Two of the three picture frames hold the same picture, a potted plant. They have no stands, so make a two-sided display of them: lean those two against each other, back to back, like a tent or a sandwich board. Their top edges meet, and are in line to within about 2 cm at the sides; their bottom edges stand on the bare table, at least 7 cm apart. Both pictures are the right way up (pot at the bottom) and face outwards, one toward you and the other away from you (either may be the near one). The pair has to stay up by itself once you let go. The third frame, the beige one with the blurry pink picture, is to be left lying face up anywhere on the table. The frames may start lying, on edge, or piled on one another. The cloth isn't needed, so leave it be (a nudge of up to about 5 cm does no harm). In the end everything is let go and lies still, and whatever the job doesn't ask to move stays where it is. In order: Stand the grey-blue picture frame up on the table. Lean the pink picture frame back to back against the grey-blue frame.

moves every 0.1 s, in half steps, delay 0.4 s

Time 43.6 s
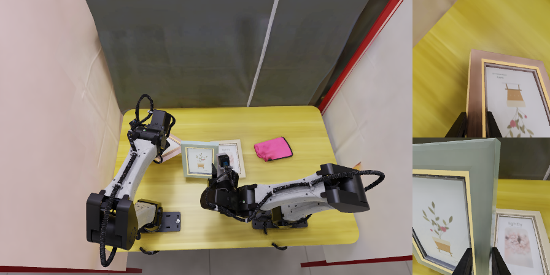C561 R505703335475536590597508524020 L446707350473591531574499567021

R504504500 L550474524461534470490
R503502501 L550474519461534470490
L551476517459534471490
R477494491 L551478511459532471490
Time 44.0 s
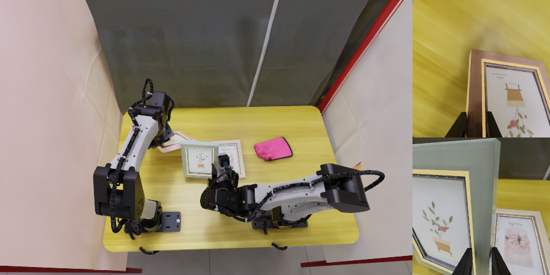C561 R505703335475536590597508524020 L452704357488598517584501554021

R460490485499498498490 L546480504460530473490
R451484484 L538482494466524477490
R450478491499500509490 L533486485468520478490
R456484497500502511490 L531490480471516479490
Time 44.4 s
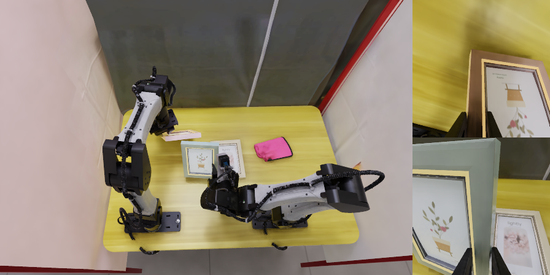C561 R506704335475536590597508524020 L458702364499600503591500542021

R461492500499502509490 L530492482473514480490
R465490498500502511490 L525494482477510483490
R468486501499502515490 L520496480482506487490
R473484502500502517490 L517498477485504489490
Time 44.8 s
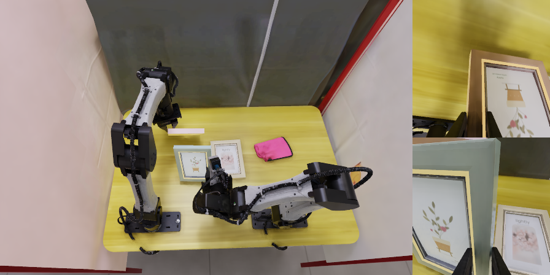C561 R500705332475538589597503526020 L463701368507599489595497530021

R474484505501500519490 L516502475488502490490
R477486507501500519490 L515508473488502490490
R479490508500500517490 L515512471486502490490
R485494506501500513490 L514506480490502491490
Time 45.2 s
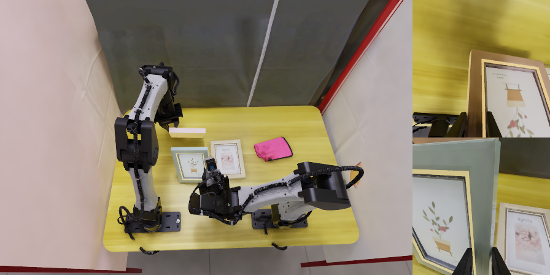C561 R498708332477539589597499526020 L465702368511598481597494525021

R487496505499500509490 L513500489495502491490
R487494505499502509490 L514496491496500491490
R489496504499502509490 L514496491496500491490
R489494504499502509490 L513494489495500491490
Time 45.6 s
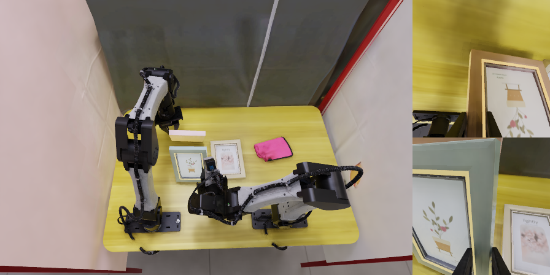C561 R496707332474538589596503526020 L465704365511597477597495525021

R489492504499502509490 L512494491495500491490
R489490504499502509490 L512492491496500491490
R489490506499502509490 L512492491496500491490
R489490504499502509490 L514492491495500491490
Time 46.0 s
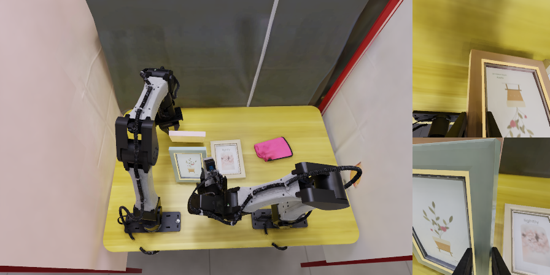C561 R496708332474538589596502527020 L465705365511597476597495525021

R489490504499502509490 L514492491495500491490
R489490504499502509490 L513492489495500491490
R489490506499502509490 L511492489495500491490
R489490506499502509490 L511492489495500491490
R489490504499500509490 L514492491495500491490
R489490504499500509490 L514492491495500491490
R488490502499500509490 L513492489495500491490
R488492502499500509490 L512492491495500491490
R489492504499500509490 L514492491495500491490
R488492502499500509490 L513492489495500491490
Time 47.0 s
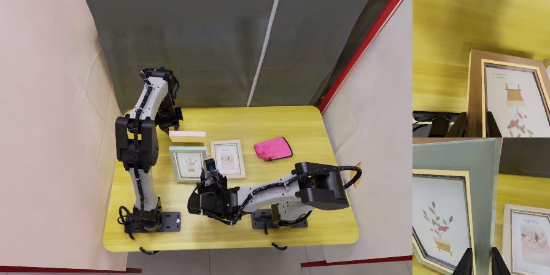C561 R496708333475538589596502526020 L465705365511597476597494524021

R490492502499500509490 L513492489495500491490
R491492504499500509490 L512492491495500491490
R491492504498500507490 L513492489495500491490
R491492504498500507490 L513492489495500491490
R491492504498500507490 L513492489495500491490
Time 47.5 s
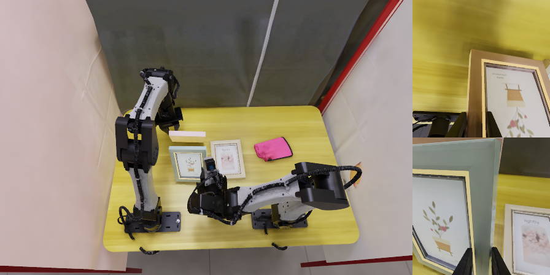C561 R496707333474538589596503526020 L465705365511597476597494524021

R490492502498500507490 L512492491495500491490
R490492502498500507490 L511492489495500491490
R490492502498500507490 L511492489495500493490
R490492502498500507490 L509494490496500495490
R490492502498500507490 L509494490496500495490
R490492502498500507490 L507494491496500495490
R491494499500500506490 L507494491496500495490
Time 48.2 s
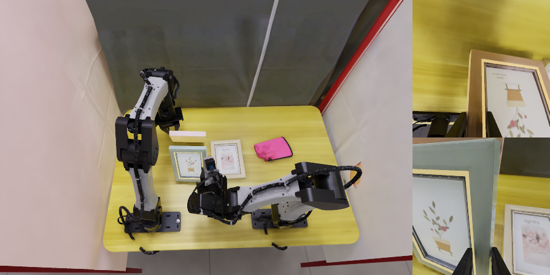C561 R496707333475538589596503526020 L466704365513596476597493524021

R493494498 L507494491496500495490
R494494500 L507494491496500495490
R496494500 L507494491496500495490
R496496500 L505494492496500495490
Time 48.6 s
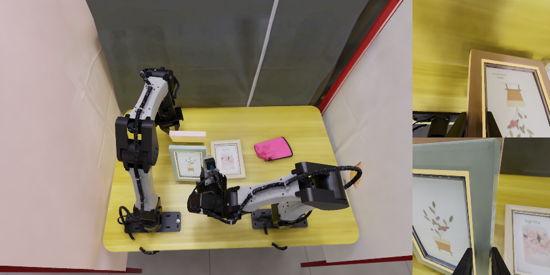C561 R496707333474538589597505526020 L466704365513596476597493524021

R496496500 L503494492
R496496500 L503494490
R497496499 L501494491
R497496499 L501494491
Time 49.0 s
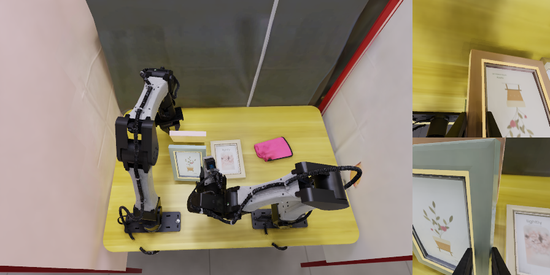C561 R495707333474537589596506526020 L466704365514596476597492524021

R497496499 L499494492
R496508506501498504490 L496508491
R495516510502496506490 L494518489498502501490
R496524512502494506490 L494524489
R500530511501494504490 L497520497504504499490
R497526508501492504490 L498514505507504497490
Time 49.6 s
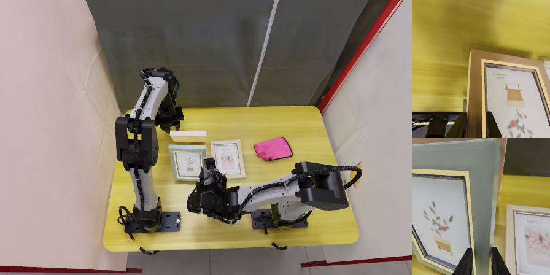C561 R495707333474537589596506526020 L467704365515596476597491524021

R494522507500492506490 L498512505509504496490
R493520505500494506490 L498508505509502496490
R494516502500494504490 L498502505509502496490
R494516502500494504490 L497498508511502496490
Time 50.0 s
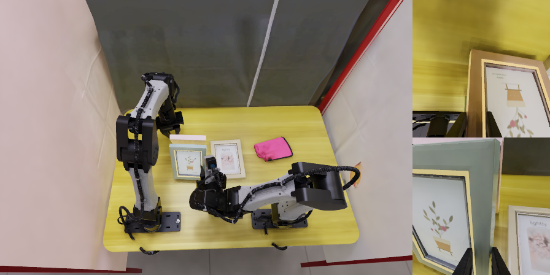C561 R495710335472536589596509527020 L466708362514595472597492523021

R499518503500494504490 L494500507512500498490
R501518502 L494498507510500498490
R500514500 L495496508508500499490
R499508498 L495496508506500500490
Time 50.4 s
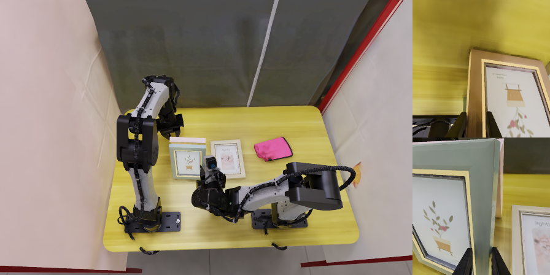C561 R494711336469534589595511529020 L467711361515595472597491521021

R499508498 L495496508506498500490
R502510499 L495496508506498500490
R504510499 L495496508506498500490
R504512499 L495496508506498500490
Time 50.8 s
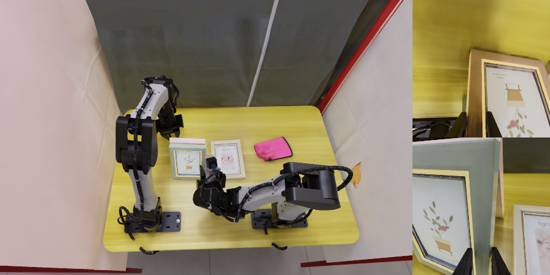C561 R494713337468533589595513530020 L467712361516595473597489520021

R503512497 L495496508506498500490
R503512497 L497496508506500500490
R504512499 L496496506506500500490
R504512499 L498496505
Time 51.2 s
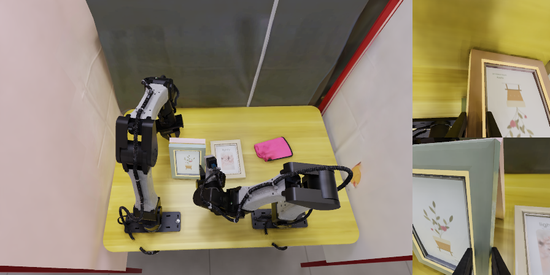C561 R494712337467533589595513530020 L467712361516595473597489520021

R503512497 L499496503
R503512497 L499496503
R505512496 L498496501
R503512497 L498496501
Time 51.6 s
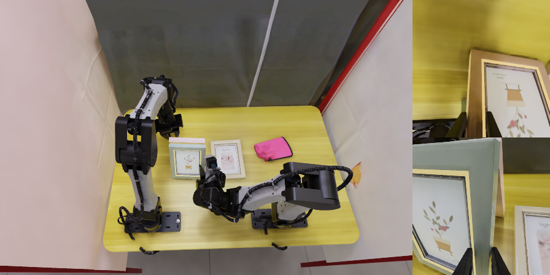C561 R494712337467533589595513530020 L466712362517595474597488521021

R503512497 L498496501
R505512496 L499496503
R503512497 L499496503
R505512496 L498496501
R503512497 L498496501
R505512496 L498496501
R505512496 L500496500
R503512497 L500496500
R505512496 L500496500
R503512497 L500496500
R506516498499498496490 L500498500
R506518500500500494490 L497502499499500503490
R504522500499500492490 L499506498496500501490
R503520503500500494490 L499510496494500502490
R502518506500500494490 L498512494493500503490
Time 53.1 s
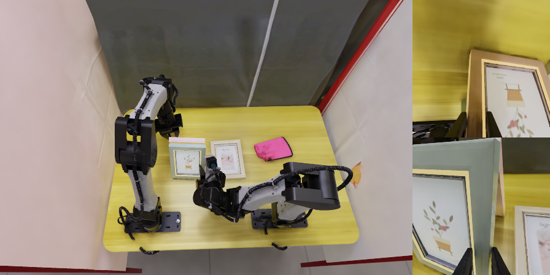C561 R494712337467533589595513530020 L466712362517595476597488520021

R503518507499502492490 L499514492493500503490
R504518505499500492490 L499514492493500503490
R505518502498500490490 L499514492493500503490
R506518500498498490490 L497514493493500503490
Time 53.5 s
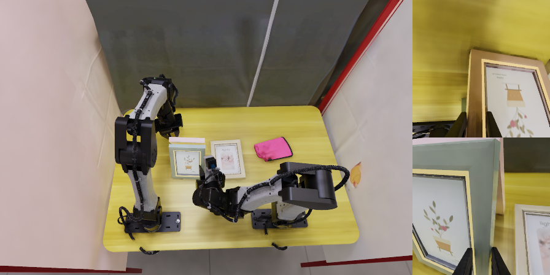C561 R494714337468533589595513529020 L466712363517596476597488520021

R506518500498498490490 L497514493493500503490
R506518500498498490490 L499514492493500503490
R506518500498498490490 L499514492493500503490
R506518500498498490490 L499514492493500503490
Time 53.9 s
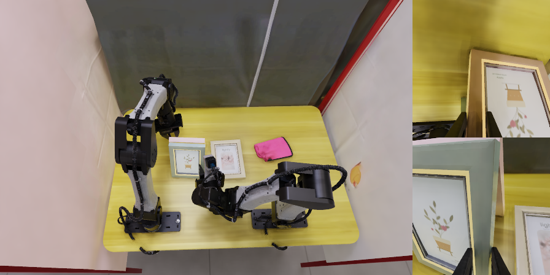C561 R493714338469533589595513528020 L466712363517596476597488520021

R506518500498498490490 L497514493493500503490
R506518498498498490490 L497514493493500503490
R506518498496498491490 L499514492493500503490
R506518498496498491490 L499514492493500503490
R506518498496498491490 L498514494493500503490
R506518498495498491490 L498514494493500503490
R506518500495498491490 L498512494491500504490
R506518500493498492490 L498512494491500504490
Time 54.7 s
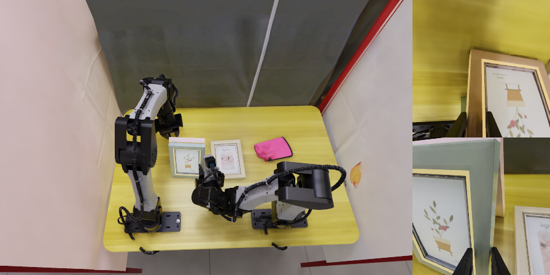C561 R493714338469532589595512528020 L466712363517596476597488520021

R506518500493498492490 L499512496491500504490
R506518498493498492490 L499512496491500504490
R505518496493498492490 L499512496491500504490
R507518495493498492490 L499512496491500504490
R507518495493496492490 L498512494491500504490
R507518495493496492490 L498512494491500504490
R507518495493496492490 L498512494493500503490
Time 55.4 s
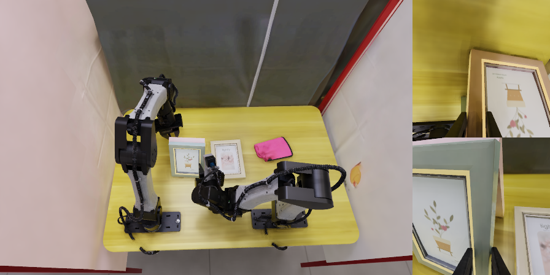C561 R493714339469533589595513528020 L466712363517596476597488520021

R507518495493496492490 L496512495493500503490
R507518495493496492490 L496512495493500503490
R507518495493496492490 L498512494493500503490
R504516494493496492490 L498512494493500503490
